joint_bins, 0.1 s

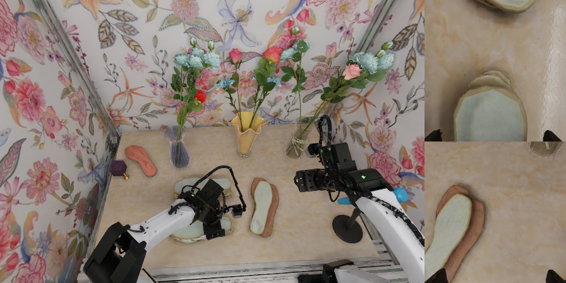R joints 8 67 68 -58 0 4, 289 -258 226, 53 7 -84, 9 -100 -3, 79. L joints -42 89 55 -38 17 40, 205 51 72, 3 -41 -91, -100 -9 1, 80. Camera -80 79 883, 65 -2 -76, -5 -100 -2

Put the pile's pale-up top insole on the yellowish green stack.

154 140 139 115 143 169 214 129 127 131 124 128 128 221
